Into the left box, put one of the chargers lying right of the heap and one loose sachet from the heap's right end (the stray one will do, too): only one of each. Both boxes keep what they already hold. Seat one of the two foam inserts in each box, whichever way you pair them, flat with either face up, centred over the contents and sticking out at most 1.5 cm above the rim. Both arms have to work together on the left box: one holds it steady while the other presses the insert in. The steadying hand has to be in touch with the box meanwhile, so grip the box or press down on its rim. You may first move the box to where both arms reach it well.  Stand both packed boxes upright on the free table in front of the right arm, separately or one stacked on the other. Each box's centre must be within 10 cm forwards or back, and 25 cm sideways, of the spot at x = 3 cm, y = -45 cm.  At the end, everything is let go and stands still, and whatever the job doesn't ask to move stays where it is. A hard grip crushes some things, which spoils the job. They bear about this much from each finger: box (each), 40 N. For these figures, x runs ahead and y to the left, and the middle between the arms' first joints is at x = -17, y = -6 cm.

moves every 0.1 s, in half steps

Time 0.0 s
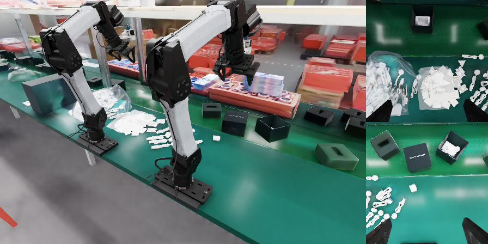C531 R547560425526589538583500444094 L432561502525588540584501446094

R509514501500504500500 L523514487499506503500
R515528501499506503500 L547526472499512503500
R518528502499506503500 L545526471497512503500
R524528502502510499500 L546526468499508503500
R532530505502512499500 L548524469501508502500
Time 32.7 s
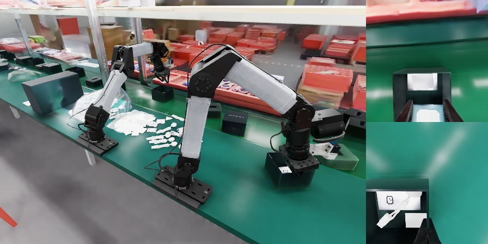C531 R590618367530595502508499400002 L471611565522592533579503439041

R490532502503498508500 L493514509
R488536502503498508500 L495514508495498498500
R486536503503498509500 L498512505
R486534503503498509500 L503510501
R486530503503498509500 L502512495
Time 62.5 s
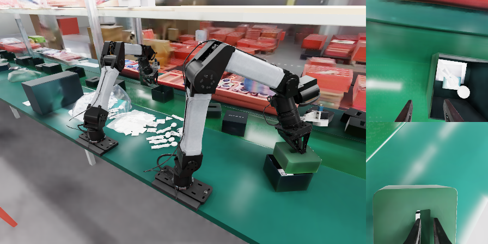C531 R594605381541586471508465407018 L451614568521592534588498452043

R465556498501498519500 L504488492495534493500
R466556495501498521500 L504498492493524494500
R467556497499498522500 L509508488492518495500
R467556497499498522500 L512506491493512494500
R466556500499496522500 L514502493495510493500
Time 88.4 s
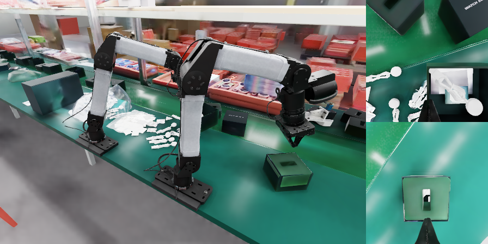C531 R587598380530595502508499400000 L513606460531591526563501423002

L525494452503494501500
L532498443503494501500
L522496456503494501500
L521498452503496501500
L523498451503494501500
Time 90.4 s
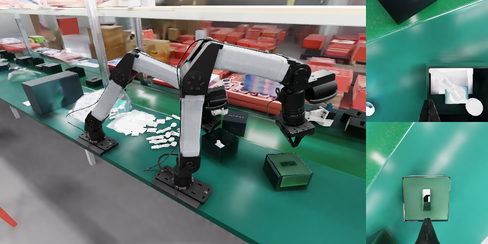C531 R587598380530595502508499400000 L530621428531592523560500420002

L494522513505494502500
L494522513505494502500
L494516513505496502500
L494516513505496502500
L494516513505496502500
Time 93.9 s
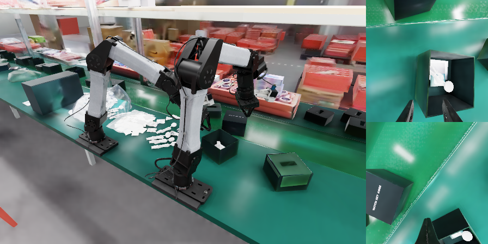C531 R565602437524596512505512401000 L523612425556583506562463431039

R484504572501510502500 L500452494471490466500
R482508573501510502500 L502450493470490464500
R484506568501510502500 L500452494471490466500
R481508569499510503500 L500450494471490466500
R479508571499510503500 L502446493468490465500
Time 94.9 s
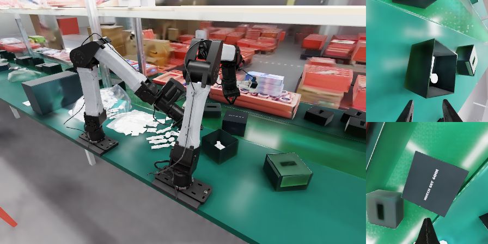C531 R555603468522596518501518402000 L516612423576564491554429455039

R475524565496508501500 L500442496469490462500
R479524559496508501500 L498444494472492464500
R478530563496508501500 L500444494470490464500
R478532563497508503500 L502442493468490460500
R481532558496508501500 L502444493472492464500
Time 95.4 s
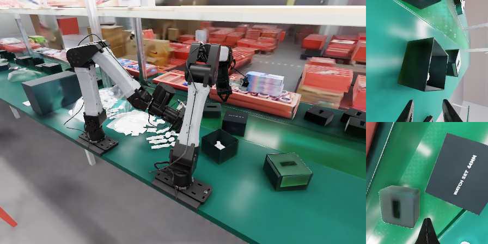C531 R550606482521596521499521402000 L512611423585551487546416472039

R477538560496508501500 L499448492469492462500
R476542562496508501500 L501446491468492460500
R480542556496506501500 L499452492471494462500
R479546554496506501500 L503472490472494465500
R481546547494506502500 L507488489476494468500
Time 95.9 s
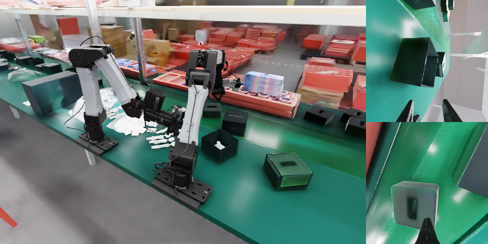C531 R545612496520595523498524403000 L510611423592535486534407488039

R483542547496506501500 L507496489479496472500
R485538535494506500500 L507488491481496473500
R487536522492506501500 L513478495487496475500
R490532514492506501500 L516478496492498477500
R495530508491504499500 L515484499496498482500
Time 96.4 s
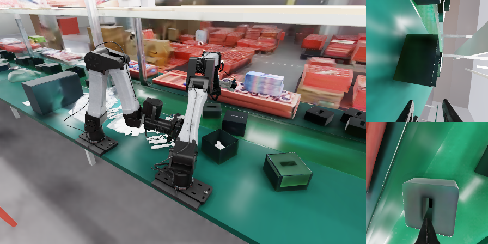C531 R542615504519595525496526404000 L510616422595528484527404496039

R496530506491504499500 L512492498498498488500
R495530504491502499500 L510492498498498490500
R495532504491502499500 L510494498497500491500
R495532504491502499500 L512498498497500492500
R495530504491502499500 L512498498497500492500
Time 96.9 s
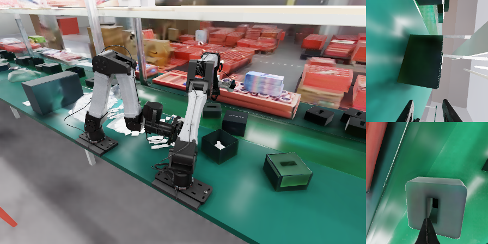C531 R541616507519595525495526404000 L511619422595526485526403497039

R496528500491502499500 L512490498499500492500
R496528495491502499500 L512482498499500492500
R497526492491502499500 L512478498499500492500
R499526492491502499500 L512480498499500492500
R500526494491502499500 L512480498499500492500
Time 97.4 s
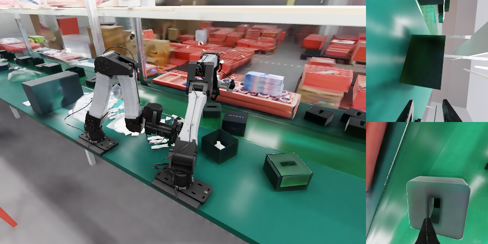C531 R541617507519595525495526404000 L511620422596525485525403497039

R499526492491502499500 L512480498499500492500
R500522494493502498500 L509484497
R500514494493502498500 L508490497
R500506496 L504496499
R501502497
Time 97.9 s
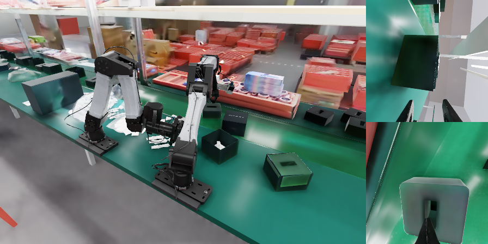C531 R541620506519596521494522403000 L512618421596522485522402497039

hold
hold
R501496502
R501496504
R501496504
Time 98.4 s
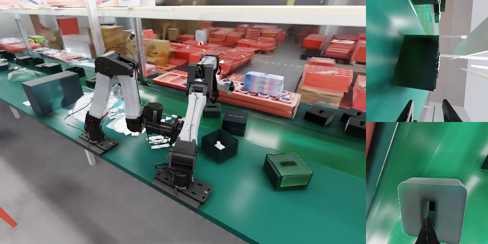C531 R541620506520596521494522403000 L512618421596522485522402497039

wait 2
R499506498
R499506498
R499504498
R499504498
R495510498501498502500
R489518498
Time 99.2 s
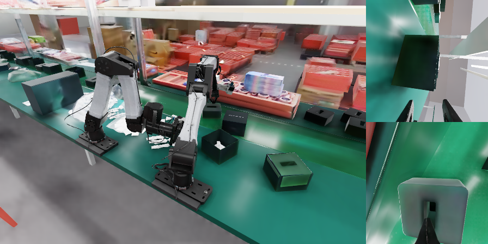C531 R541622505519596519494520402000 L512618421596522485522402497039

R489516500
R493488511509498501500
R494484513509498501500
R494490513507498502500
R493498511507498502500
R493506509505498502500
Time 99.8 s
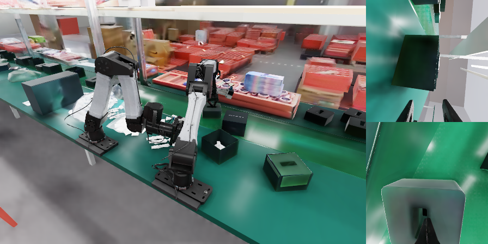C531 R540626504519597517494518402000 L512618421596522485522402497039

R492516507503498503500
R492526507500498504500
R491534505 L502498495501498502500
R491542503495498504500 L505496492499494503500
R490548502495498504500 L510498492
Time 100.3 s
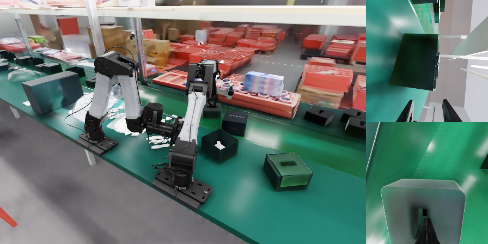C531 R540626504519597517494518402000 L513618420596522485521402497039

R492554501493498505500 L514500497
R491554503496498506514 L517502505
R492554507498498505508 L517506505
R493556511 L516512503
R495560510498498505500 L514516503500498506500
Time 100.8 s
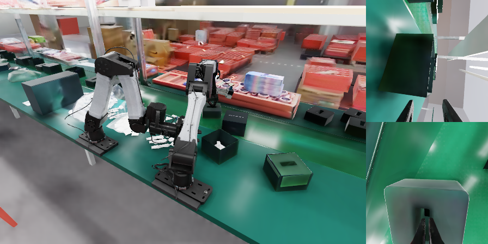C531 R540626505519596518494519402006 L517616419597520486520402498039

R495560517 L513516501500500506500
R497560520504498505500 L514514503
R497560520 L510516503
R497560520 L505520502
R497558520 L501524502
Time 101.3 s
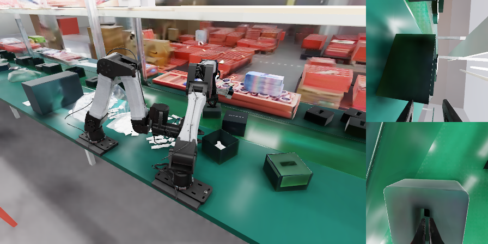C531 R540626505519597518494519402006 L519618419597521486521402497039

R497556520 L499526503
R497556520504498505509 L499520503
R497556520504498505509 L501512504
R499538520504498505506 L501504504499500498486
R499524515503500503500 L501498502499500496486
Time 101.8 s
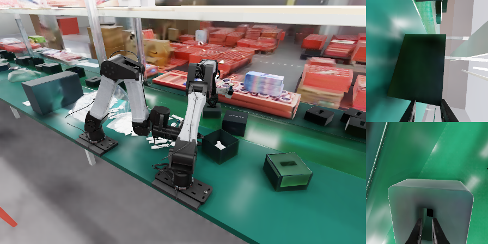C531 R540626506520596519495521402015 L519620419597522486522402497030

R498500518510500503500 L499502503498500501478
R501484519511498502500 L497508503499500503485
R501472521513498501500 L495514504500500506491
R501460521515498501500 L495522504501500508500
R500450523517498500500 L494522502501500508500
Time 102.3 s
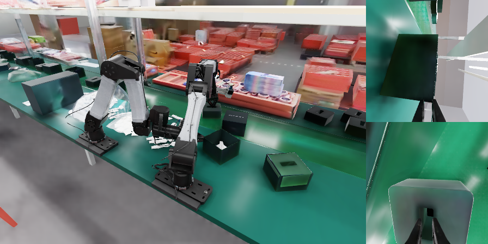C531 R540625506520596519495521402015 L519618419597519486518402498012

R500444523519498499500 L494522502501500508500
R501438525521500499500 L494520502501500508500
R500434523521500499500 L494520502501500508500
R501430525523498498500 L494520502501500508500
R501424525523498498500 L494520502501500508500
R500420523523498498500 L494518502501500508500
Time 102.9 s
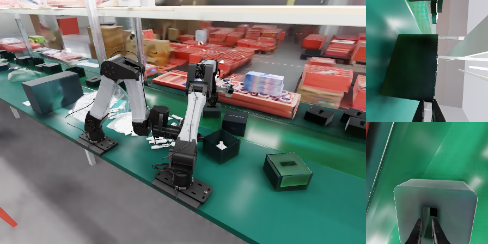C531 R541624507520596521495523403015 L519618419597519486518402498012

R501420519521498499500 L496516501500500506500
R500422517521498499500 L497516503500500506500
R500424517521498499500 L496516501500500506500
R500426517519498499500 L496516501500500506500
R499434515517500500500 L496516501500500506500
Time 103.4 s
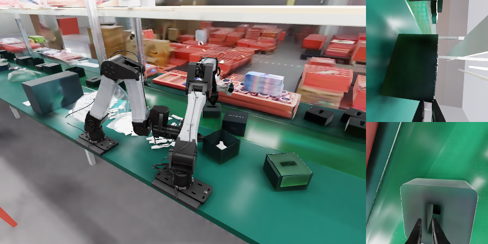C531 R541622508521595524495525403015 L519618419597519486519402498012

R499438513515500501500 L497516503500500506500
R500442511515500499500 L496514501500500506500
R501450508512500498500 L496514501500498506500
R500470506508500499500 L496514501500498506500
R501498502 L497514503502498506500
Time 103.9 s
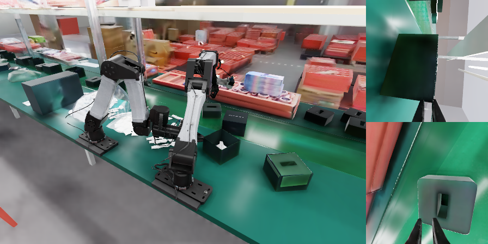C531 R540612510521593531495533406015 L519618419597519486519402498012

R501518502 L496514501502500506500
R500522500 L496514501502500506500
R499522498 L496514501500498506500
R499522498 L496514501500498506500
R499522498 L496514501500498506500
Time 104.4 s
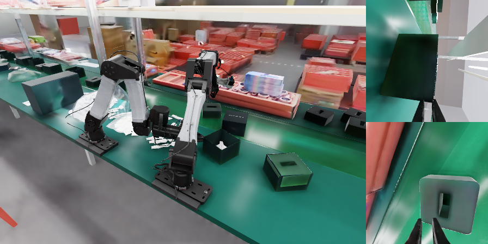C531 R540612510521592532496534406015 L519618419597519486519402498012

R499520496 L496514501502500506500
R501520497 L496514501502500506500
R501518497 L496514501502500506500
R500512500 L496514501500498506500
R500512500 L496514501500498506500
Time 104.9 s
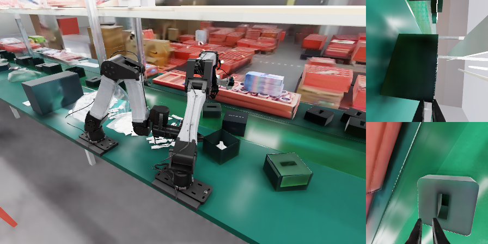C531 R540613510521593531495533406015 L519618419597519486519402498012

R500510500 L496514501500498506500
R500504500 L496514501502500506500
L496514501502500506500
L496514501502500506500
L496514501500500506500
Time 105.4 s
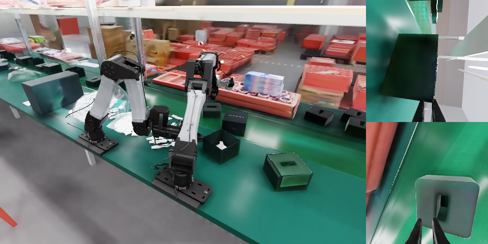C531 R540615510521593530495532405015 L519618419597519486519402498012

R500510494492502495492 L496514501500500506500
R500524487485504488492 L496514501502498506500
R500536483478504487488 L496514501502498506500
R497542475476504486493 L496514501502498506500
R499528479481504488500 L496514501500500506500
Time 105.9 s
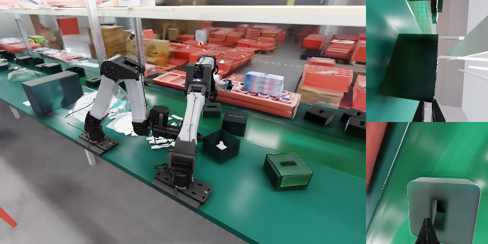C531 R540621509525594523495525403000 L519618419597519486519402498012

R502518478486504490500 L496514501500500506500
R505510483489504493500 L496514501502500506500
R506506487493502494500 L496514501502500506500
R504510488492502496500 L496514501502498506500
R502514489492500496500 L496514501502498506500
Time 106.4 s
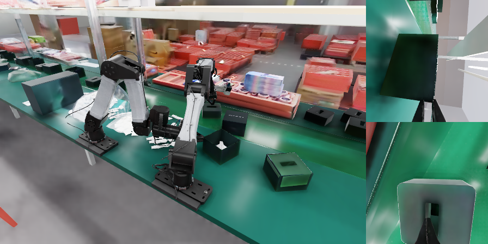C531 R540623508527595519495521402000 L519618419597519486519402498012

R502514489492500496500 L496514501502500506500
R502518489492500496500 L496514501
R502522489490500497500 L496514501
R502524489490500497500 L496514501502498506500
R502520489490500497500 L496514501502498506500
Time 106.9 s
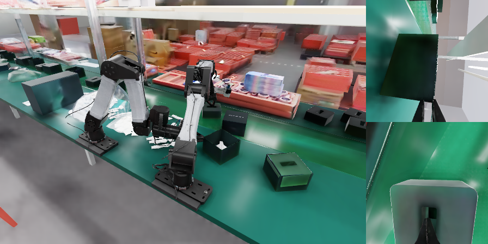C531 R540627507526595516495518402000 L519618419597519486519402498012

R503508490494500496500 L496514501502498506500
R504496492 L496514501
R504492492 L496514501500500506500
R504492492 L496514501500500506500
R502492493 L496514501502500506500
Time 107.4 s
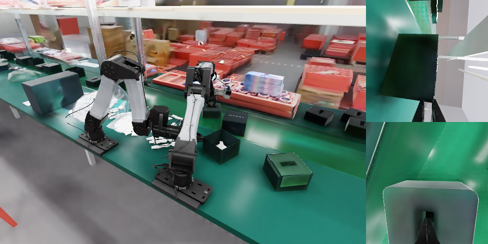C531 R540628507527595515494517402000 L519618419597519486519402498012

R502490495 L496514501502500506500
R501490497 L496514501502498506500
R499490498 L496514501502498506500
R497490499 L496514501502498506500
R497490499 L496514501500500506500
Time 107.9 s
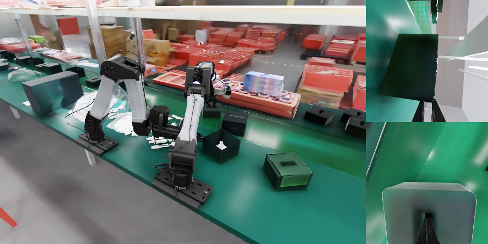C531 R540628506528595514495516401000 L519618419597519486519402498012

R499492498 L496514501500500506500
R499492498 L496514501502500506500
R500492500 L496514501502500506500
R499500498499500503500 L496514501502498506500
R499508496 L496514501502498506500
R499516496496500501500 L496514501502500506500
R499528496494500502500 L496514501
R500536500497500503514 L496514501500500506500
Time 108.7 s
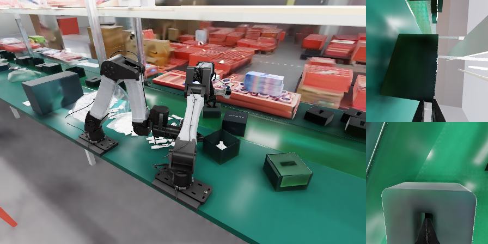C531 R540628506528595514495516401001 L519618419597519486519402498012

R502544506501500502508 L496514501502498506500
R503546508501500502505 L496514501502498506500
R505544509 L496514501502500506500
R505542509 L496514501502500506500
R503542509 L496514501
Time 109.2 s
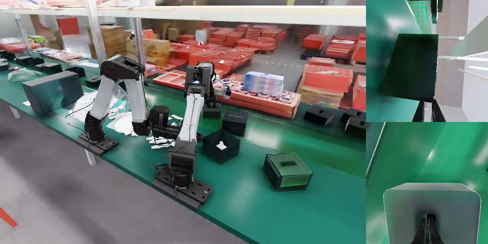C531 R540629506528595515495517402006 L519618419597519486519402498012

R503540509501500502500 L496514501502500506500
R503538508 L496514501502500506500
R503538508501500502510 L496514501502498506500
R505538507501500502510 L496514501502498506500
R503536508501500502508 L496514501502500506500
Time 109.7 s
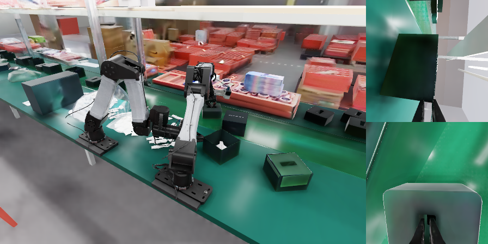C531 R540629507529595515495517402009 L519618419597519486519402498012

R503536508501500502506 L496514501
R503536508499500503506 L496514501502500506500
R503534508499500503506 L496514501502498506500
R503522508501500502506 L496514501502498506500
R503508509503500501506 L496514501502500506500
R504494511504500500506 L496514501500500506500
R502480512506500500506 L496514501500500506500
R504452516513500500506 L496514501502500506500
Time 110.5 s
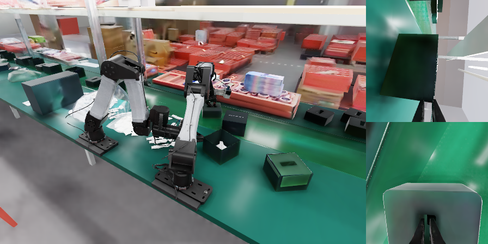C531 R540628507529594516495518402009 L519618419597519486519402498012

R504428516516500498506 L496514501502498506500
R504410516520500497506 L496514501502498506500
R502390518525500497506 L496514501502498506500
R504394518525500497506 L496514501
R504410516520500497506 L496514501502500506500
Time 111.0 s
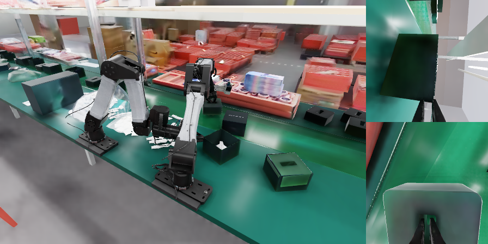C531 R541622508530593521495523403009 L519618419597519486519402498012

R500432513515500499506 L496514501
R500450511511500500506 L496514501500500506500
R500458506509500501506 L496514501502500506500
R501470502506500500506 L496514501502500506500
R498476501504500500506 L496514501502498506500
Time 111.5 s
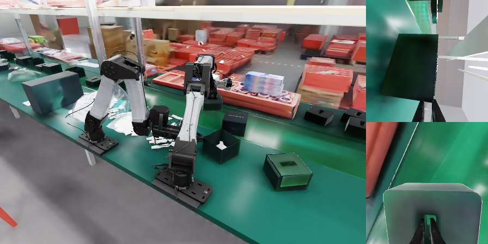C531 R541617510530592524495527404009 L519618419597519486519402498012

R498476501504500500506 L496514501502498506500
R500478500504500500506 L496514501502498506500
R501478502504500500506 L496514501502500506500
R501482502504500499506 L496514501502500506500
R501492502502500499506 L496514501
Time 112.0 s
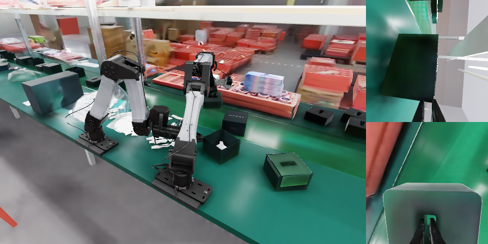C531 R540614510530592526496529404009 L519618419597519486519402498012

R501500502500500500506 L496514501
R501504502500500500506 L496514501502500506500
R501506502500500500506 L496514501502500506500
R500510500500500500506 L496514501502500506500
R500510500500500500506 L496514501502498506500
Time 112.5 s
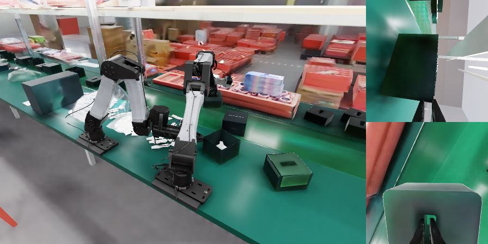C531 R540614510530592526496529404009 L519618419597519486519402498012

R500508500500500500506 L496514501502498506500
R501502502500500500506 L496514501502498506500
R501498504502500499506 L496514501502500506500
R501498502502500499506 L496514501502500506500
R501498502502500499506 L496514501
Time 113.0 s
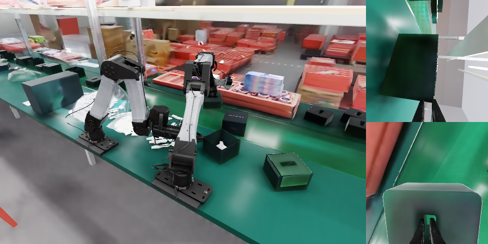C531 R541615510530592526496529404009 L519618419597519486519402498012

R500500500500500500506 L496514501502500506500
R500498500500500500506 L496514501502500506500
R500498500500500500506 L496514501502498506500
R486472486499492503507 L496514501502498506500
R473444472500482504507 L496514501502500506500
R475440443498476507507 L496514501
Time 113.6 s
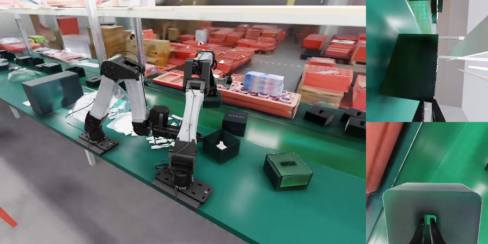C531 R539611507528592527498529404009 L519618419597519486519402498012

R481444424498474507507 L496514501502500506500
R487460418500474506507 L496514501502500506500
R501484451501480504507 L496514501502498506500
R507498455501482504507 L496514501502498506500
R505504451501480504507 L496514501502498506500
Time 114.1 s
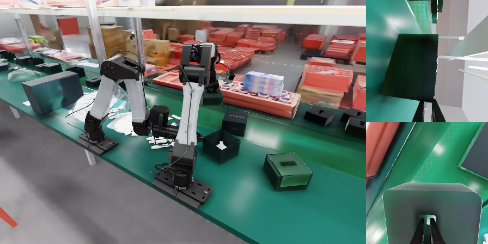C531 R536602492521593530508529405009 L519618419597519486519402498012

R500508425498476505507 L496514501502500506500
R502496448501480504507 L496514501502500506500
R504484452505480502507 L496514501
R502488448503478503507 L496514501502500506500
R500498425498476507507 L496514501502500506500
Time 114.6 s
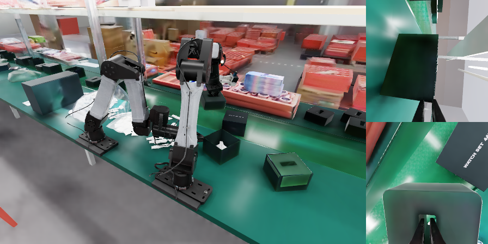C531 R537600478515593532517529406009 L519618419597519486519402498012

R502500446498480505507 L496514501502498506500
R501498444500480504507 L496514501502498506500
R496502437498478505507 L496514501502500506500
R493504417495474508507 L496514501502500506500
R499500439496480508507 L496514501
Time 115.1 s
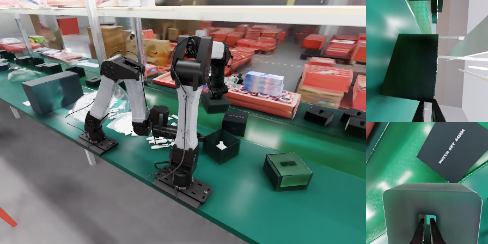C531 R538596464510593534525531408009 L519618419597519486519402498012

R496500437496478508507 L496514501
R490506431495476508507 L496514501502498506500
R487512411493474511507 L496514501
R492508431493480509507 L496514501502500506500
R488506432495478508507 L496514501502500506500
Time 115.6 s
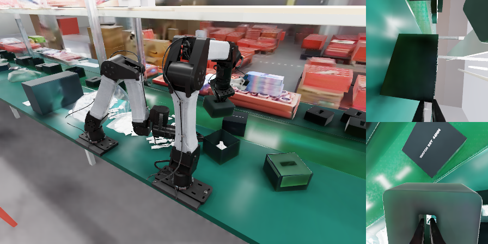C531 R539594451506593535531532411009 L519618419597519486519402498012

R485510429493474511507 L496514501
R482516411492472514507 L496514501
R487514430493478511507 L496514501502500506500
R482514432493476511507 L496514501
R478516429494474513507 L496514501502498506500
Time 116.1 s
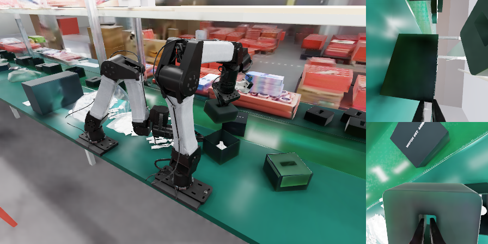C531 R539592437501594535541532414009 L519618419597519486519402498012

R477518413495472515507 L496514501502498506500
R481514430494478513507 L496514501502500506500
R477520436496474512507 L496514501
R475526443497474514507 L496514501502500506500
R475532439497476516507 L496514501502500506500
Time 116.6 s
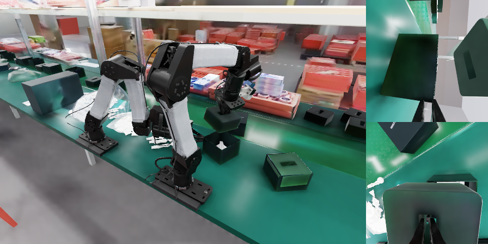C531 R539594423495594534548532418009 L519618419597519486519402498012

R480524450497480514507 L496514501502498506500
R478528474498482511507 L496514501502498506500
R478534491500486511507 L496514501502498506500
R482540496500490511507 L496514501502500506500
R488530502502494510507 L496514501
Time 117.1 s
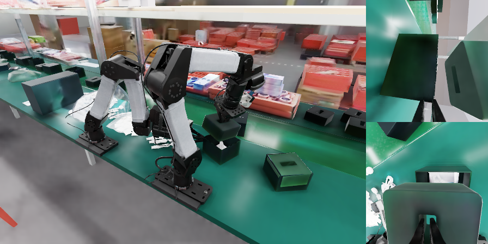C531 R537599418491595531552531420009 L519618419597519486519402498012

R493524505503496508507 L496514501502500506500
R496524506503496508507 L496514501
R495528504503498508507 L496514501
R495528504503498508507 L496514501
R495528504503498508507 L496514501
